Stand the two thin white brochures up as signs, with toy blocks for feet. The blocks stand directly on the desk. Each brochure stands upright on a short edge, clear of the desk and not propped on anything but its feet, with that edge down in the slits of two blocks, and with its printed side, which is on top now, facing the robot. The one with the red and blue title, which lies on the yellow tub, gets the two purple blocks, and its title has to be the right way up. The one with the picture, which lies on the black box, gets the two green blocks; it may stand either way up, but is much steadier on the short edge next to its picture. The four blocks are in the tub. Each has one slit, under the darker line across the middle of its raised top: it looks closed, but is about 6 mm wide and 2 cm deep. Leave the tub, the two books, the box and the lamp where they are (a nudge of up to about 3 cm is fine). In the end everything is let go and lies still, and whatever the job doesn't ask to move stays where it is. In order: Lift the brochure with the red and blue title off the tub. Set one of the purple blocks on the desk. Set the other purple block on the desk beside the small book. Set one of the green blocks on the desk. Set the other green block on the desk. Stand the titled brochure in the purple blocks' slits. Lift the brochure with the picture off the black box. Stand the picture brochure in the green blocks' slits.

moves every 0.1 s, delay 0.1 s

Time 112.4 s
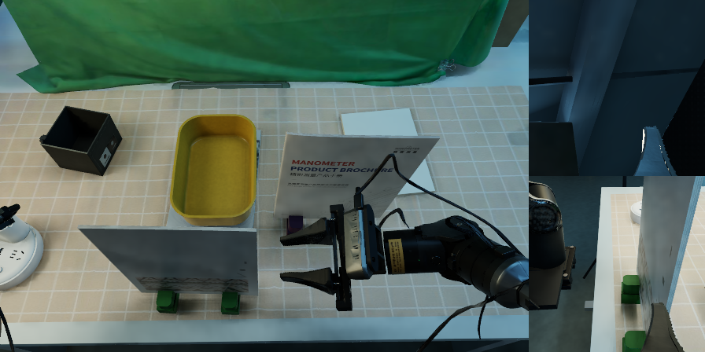C559 R506635298404526505505499600046 L415561303485422561530556577045

R500501495
R500501497
hold
hold
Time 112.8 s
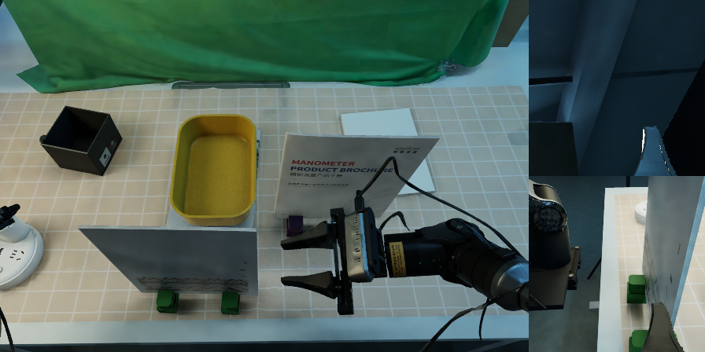C559 R506635297404526504504501600046 L415561303485422561530556577045

hold
hold
hold
hold
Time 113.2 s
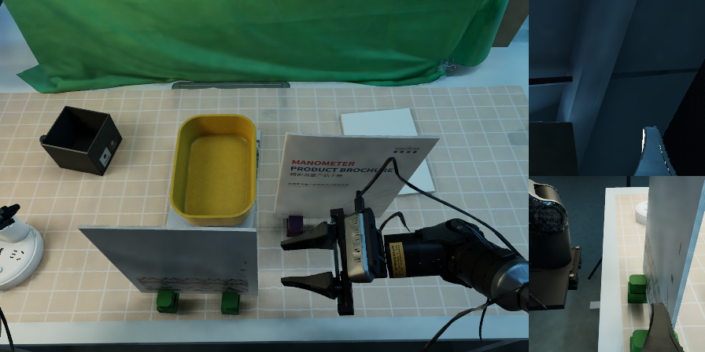C559 R506635297404526504504501600046 L415561303485422561530556577045

hold
hold
hold
hold
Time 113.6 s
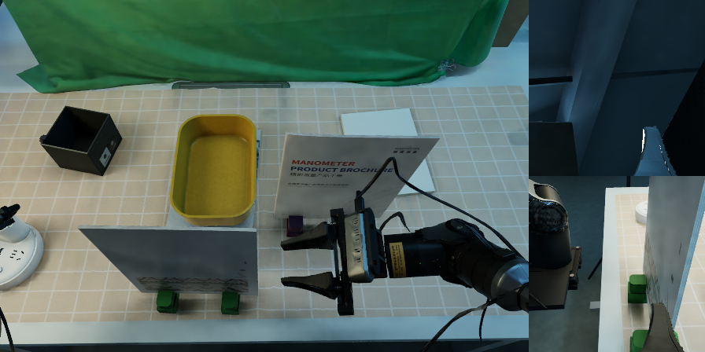C559 R506635297404526504504501600046 L415561303485422561530556577045

hold
hold
hold
hold
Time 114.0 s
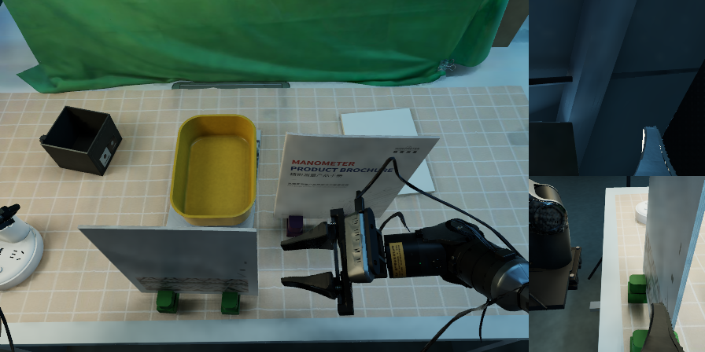C559 R506635297404526504504501600046 L415561303485422561530556577045

done
